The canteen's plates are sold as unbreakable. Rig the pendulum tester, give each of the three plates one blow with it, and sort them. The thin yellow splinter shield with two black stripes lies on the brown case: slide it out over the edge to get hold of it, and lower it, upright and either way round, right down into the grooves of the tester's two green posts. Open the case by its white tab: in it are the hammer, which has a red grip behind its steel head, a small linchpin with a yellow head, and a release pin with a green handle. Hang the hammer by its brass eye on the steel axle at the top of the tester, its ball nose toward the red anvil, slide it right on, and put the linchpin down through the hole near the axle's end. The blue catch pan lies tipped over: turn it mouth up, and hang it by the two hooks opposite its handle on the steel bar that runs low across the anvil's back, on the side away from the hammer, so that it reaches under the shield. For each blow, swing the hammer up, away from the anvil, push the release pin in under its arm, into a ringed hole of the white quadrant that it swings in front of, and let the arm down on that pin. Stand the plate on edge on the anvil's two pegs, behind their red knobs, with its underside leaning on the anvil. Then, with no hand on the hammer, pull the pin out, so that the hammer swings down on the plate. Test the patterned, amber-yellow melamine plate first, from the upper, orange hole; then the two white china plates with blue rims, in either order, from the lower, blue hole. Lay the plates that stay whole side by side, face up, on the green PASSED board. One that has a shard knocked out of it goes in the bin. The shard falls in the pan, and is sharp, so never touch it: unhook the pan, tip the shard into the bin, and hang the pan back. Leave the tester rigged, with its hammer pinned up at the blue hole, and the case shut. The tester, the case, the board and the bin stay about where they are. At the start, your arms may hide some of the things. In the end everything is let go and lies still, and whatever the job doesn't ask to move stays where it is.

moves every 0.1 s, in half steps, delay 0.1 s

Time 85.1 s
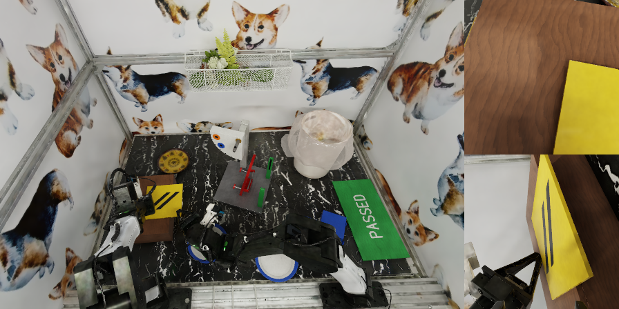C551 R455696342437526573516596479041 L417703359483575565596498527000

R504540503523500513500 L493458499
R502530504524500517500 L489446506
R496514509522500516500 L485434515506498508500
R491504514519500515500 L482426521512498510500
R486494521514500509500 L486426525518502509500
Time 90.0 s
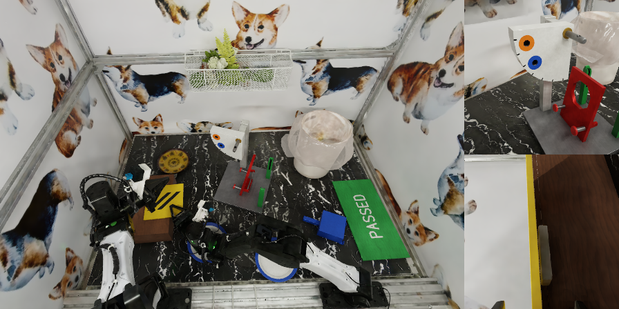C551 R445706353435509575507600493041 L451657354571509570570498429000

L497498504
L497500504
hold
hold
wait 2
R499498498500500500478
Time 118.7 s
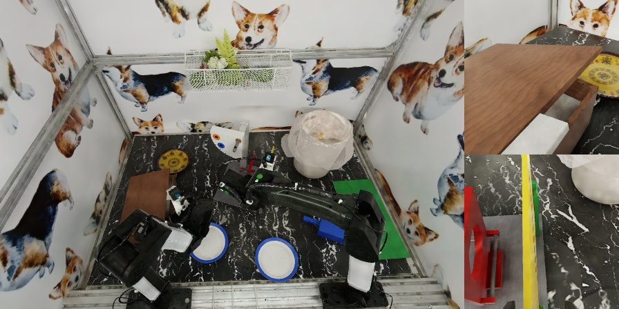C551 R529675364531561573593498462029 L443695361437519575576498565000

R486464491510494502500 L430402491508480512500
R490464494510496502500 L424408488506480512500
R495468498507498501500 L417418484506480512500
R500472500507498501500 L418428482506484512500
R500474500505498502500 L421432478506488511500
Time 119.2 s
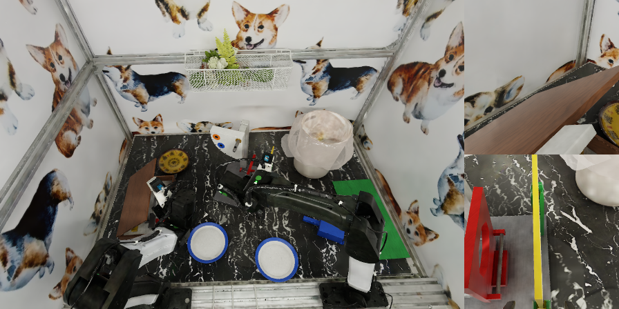C551 R528673363530560574593499464029 L428679359426512567567499574000

R499480498 L423430477507490510500
R499480498 L424434479506496508500
R499480498 L425442481505500504500
R499480498 L449460488
R499480498 L451472492499508503500
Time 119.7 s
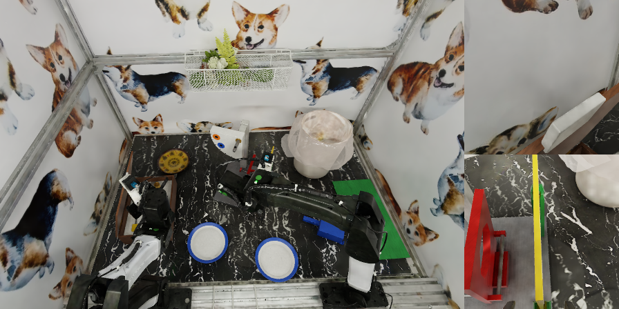C551 R528673363530560574593499464029 L411668354421507561561498579000

R499480498 L445478495497508504500
R499480498 L453482495499508503500
R499480498 L463484499501510502500
R502482499 L469486505501512502500
R502486499 L470488500503510501500
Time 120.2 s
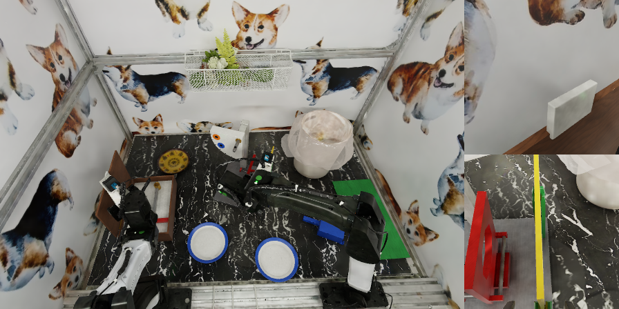C551 R528672363529559575593500464029 L400667352421508561561501579000

R502492499 L478486496503508501500
R500496500 L508486489503508501500
L526484480503506501500
L535486475503506501500
L532492479
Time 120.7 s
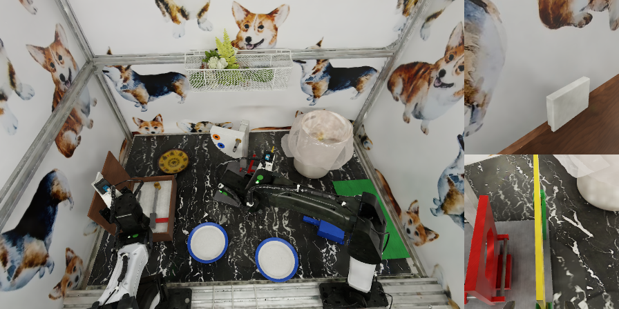C551 R528671363529559576593500464029 L399665349423506563564500577000

L523500479
L518502482
L518502482
L516498483
L515498481
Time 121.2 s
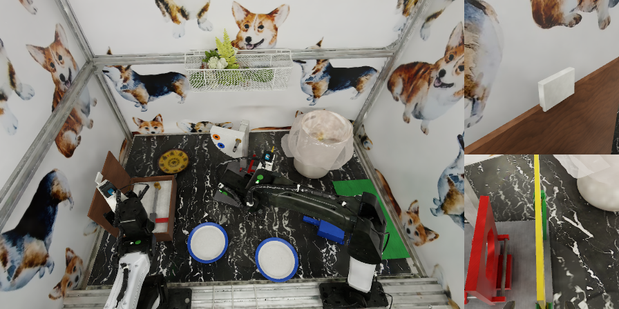C551 R528671363529559576593500464029 L403665347424507565565501576000

L515496481
L510496484
L505498488
L502500490
L501498493
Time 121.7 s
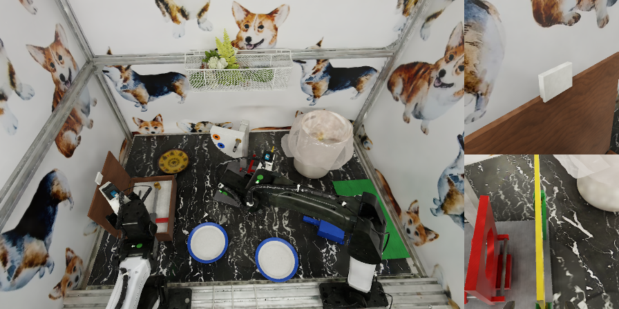C551 R528671363529559576594500465029 L405665345423507564564502577000

L502496495
L502494495
L504494495
L504494495
L502494495
L503494496
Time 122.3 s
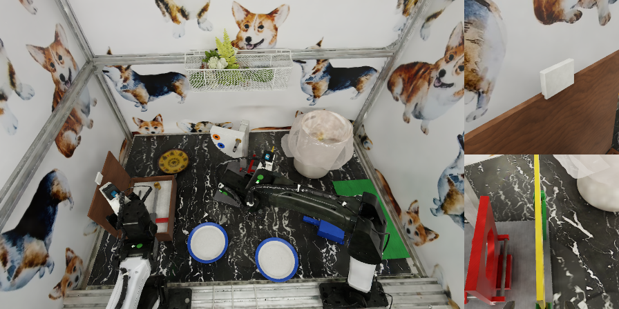C551 R528671363529559576594500465029 L405666345423508564564502577000

L503494496
L503494496
L503494496
R501494493496494502500 L507500501500504496514
R500486487494488505500 L513506507492508493507
R498476474489474510500 L521514514483514489506
R497476463482464514500 L527514522477522487500
R491482457478454514506 L533514524473526483507
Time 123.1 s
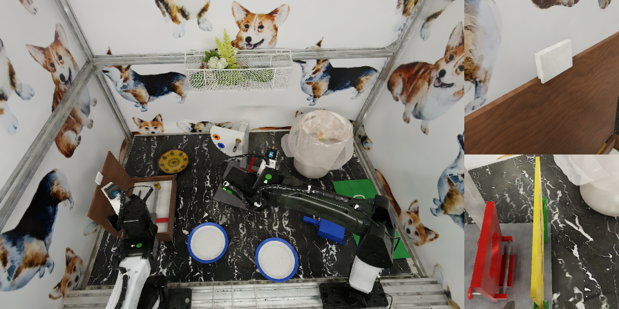C551 R530664360521560577596503472029 L406669346426516565566507574006

R484486456476450515506 L537522524467528481506
R481494458476446515507 L538528521464528478507
R479500459476444515500 L536536517458526476500
R480500461479442516500 L534538514456524476509
R481498463480442517500 L530536509458522475507
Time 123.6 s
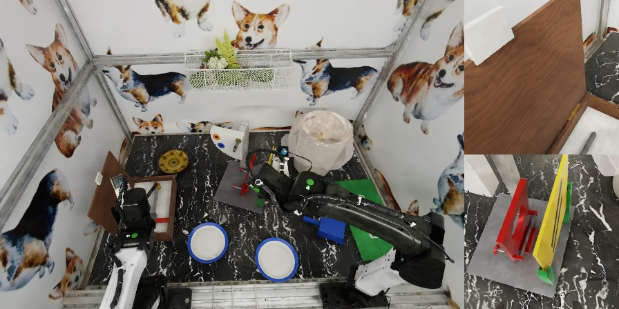C551 R531656351492568573599511501038 L411675350440540569579516560018

R482498465482442518500 L529532508457522473507
R479496464483440520500 L528532506457520473500
R478496462483440520506 L531528507457520473508
R475494461486440521506 L530528505457520473507
R474492459487440523507 L530530502457522473507
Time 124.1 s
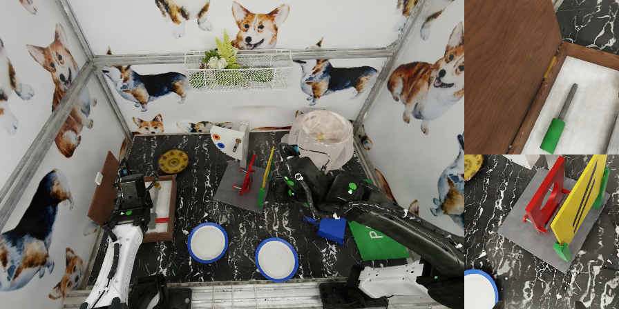C551 R534651345465570562593522528043 L415683353455568558587519545030

R473492457490440523500 L531528500458522475500
R473490457491440525500 L535526498458522475500
R472488458492440524500 L535524498458522475500
R473484457493440526500 L535524498457522473500
R472482456494440528500 L534524496457522473500
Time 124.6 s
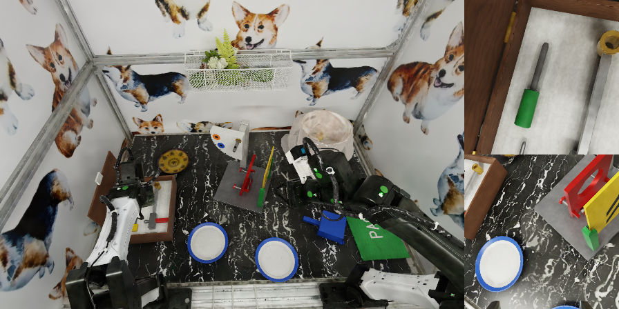C551 R536647338442567547579533552047 L419690355473588539594516529033

R475484452496440527500 L533522494457522473500
R476484449496440527500 L534522491457520473500
R477486451498444526500 L533520490459520474500
R480488452497448524500 L532518488459520474500
R482490453497450524500 L527512486466516477500
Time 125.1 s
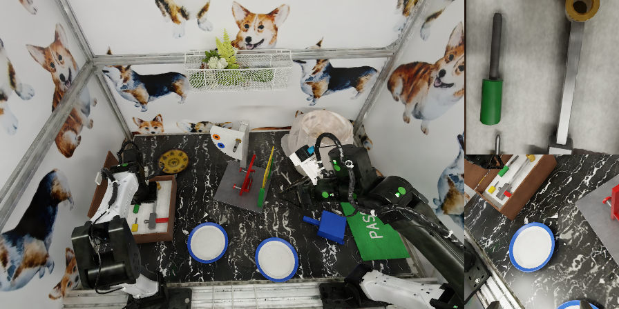C551 R536643332424558529558541570047 L423696357490598516599507515033

R483490455497452524500 L522506486471512479500
R485490454495454525500 L519498484481508485500
R487490453495454525500 L515492485488506490500
R489488454496456527500 L511488487493504495500
R492486455497458529500 L509488491495502496500
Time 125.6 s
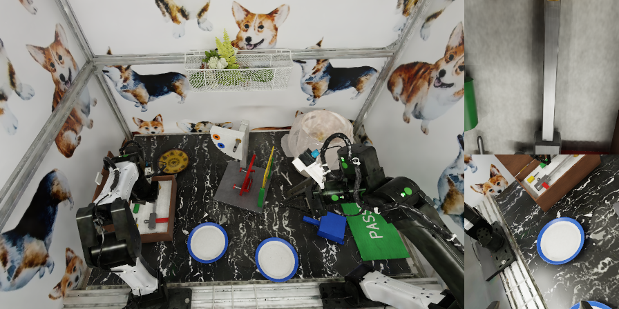C551 R536640325414550513539545581047 L425699356498600505600502509033

R490490464497466524500 L508486494
R491488466496468522500 L509488495
R491488471496470522500 L507488496
R495490473496472522500 L507488496
R495492478495474521500 L507488496
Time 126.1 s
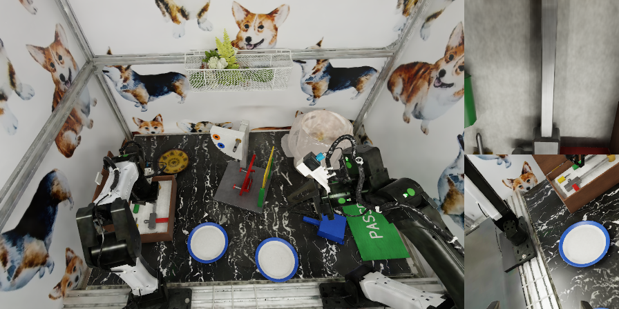C551 R536638321409542502523546586047 L425699356498600504600501509033

R497492477495476521500 L507488496
R497490477495476521500 L507488496
R496492479495478521500 L507488496
R495494482493482517500 L505490497
R495496487492484515500 L504494495
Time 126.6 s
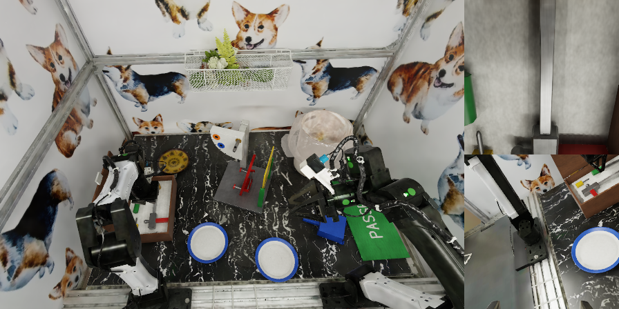C551 R536636318407536496514546588047 L425697356499600504600501509033

R495496491493488513500 L504498495
R495498496492490511500 L504498498
R495500496492490511500
R495500496492490511500
R496500497491490509500
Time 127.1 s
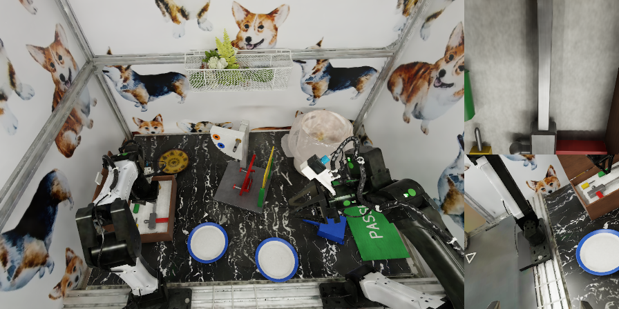C551 R536636317406535494512546588047 L426697355499600503600500509033

R496500497491490509500
R495500498491492509500
R495498498492492511500
R495498498492492511500
R493498499492492511500
R493498499492492511500
R494498501492492511500
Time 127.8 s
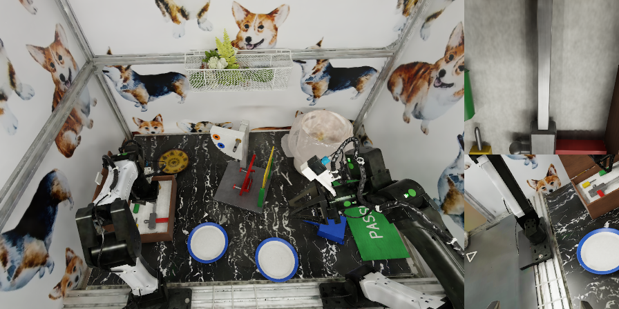C551 R536636317407535494512546588047 L426697355500600503600500509033

R494498501492492511500 L500514500
R493498499491492509500 L498528501
R493498499491492509500 L498542501
R493498499491492509500 L499554498
R494498501491492509500 L500558500500502500500
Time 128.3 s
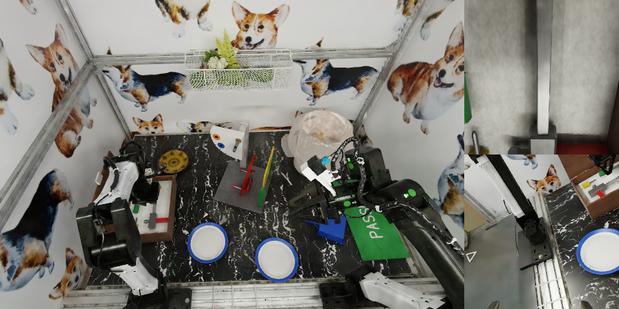C551 R536636317407535494512546588047 L426701355500600503600500509033

R494498501491492509500 L499556503
R496498500491492509500 L500542504
R496498500493492508500 L498538505
R496498500493494508500 L500534504500504500500
R496498500495494507500 L500534500
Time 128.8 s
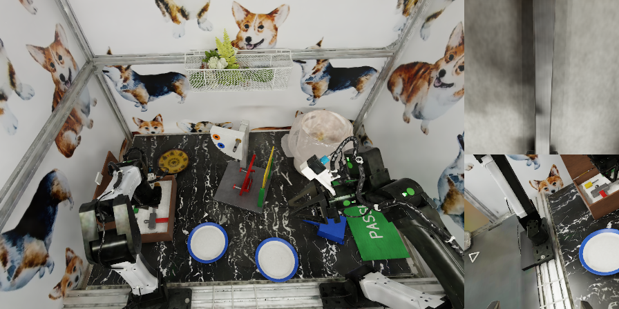C551 R536636317406534493511547588047 L426707356499600504600500508033

R495498498495494507500 L501534497
R495498498495494507500 L500532496
R495498498495494507500 L500530496
R497498499495494507500 L500528496
R497498499495494507500 L502526495
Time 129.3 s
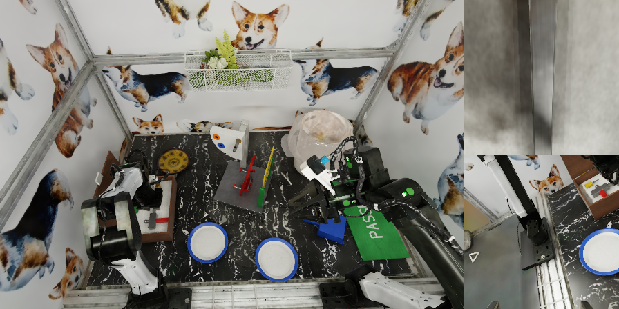C551 R536636317406534492510547588047 L425711356500600503600500508033

R497498499495494507500 L502522495
R496500500497496506500 L501520493
R496500502497496506500 L501518493
R496500502496496505500 L503516492
R497498499497496506500 L503516492
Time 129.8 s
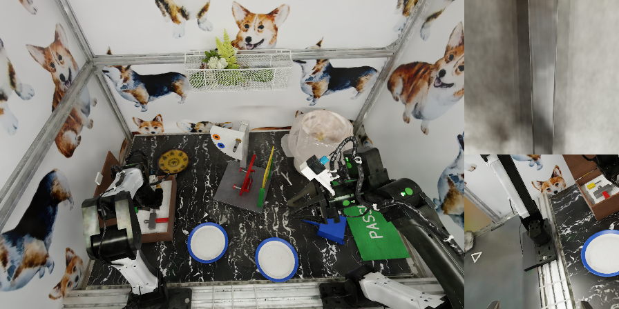C551 R536636317406533492509548587047 L425711356499600504600500508033

R497496499496496505500 L502516490
R497496499496496505500 L502516490
R497496499496496505500 L502516490
R497496499496496505500 L502516490
R497496499496496505500 L502516490
R497496499496496505500 L503514492
R497496499496496505500 L501508497
R497496499496496505500
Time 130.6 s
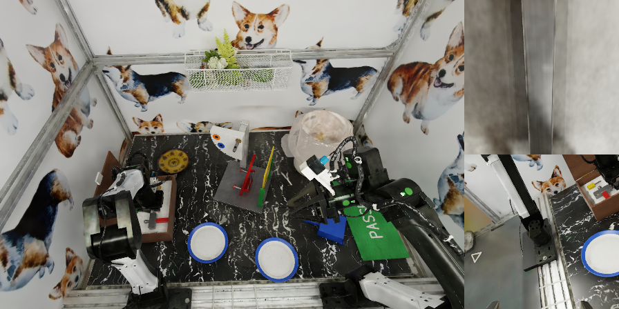C551 R536636317406533491509548587047 L426713355500600502600500507033

R498498501496496505500
hold
hold
hold
hold
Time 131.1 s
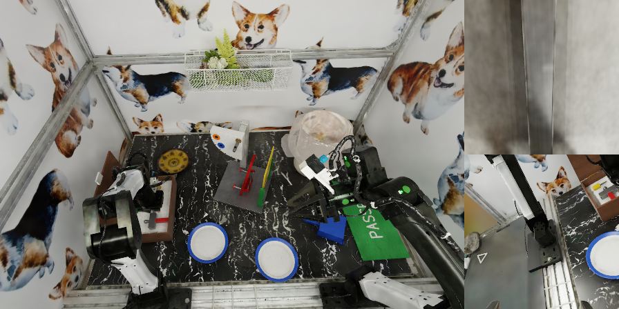C551 R536636317406531489506550586047 L426713355500600503600500507033

hold
hold
L500500500500500500466
L500500500500500500466
L500492500500500500486
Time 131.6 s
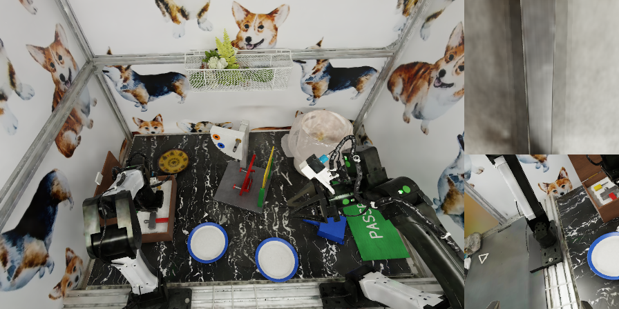C551 R536636317405531489506550586047 L426713355500600503600500507010

L500484500501500502490
L500476500501500502490
L499468503503500501490
L496468502
L497468504
L498470505
L497470508
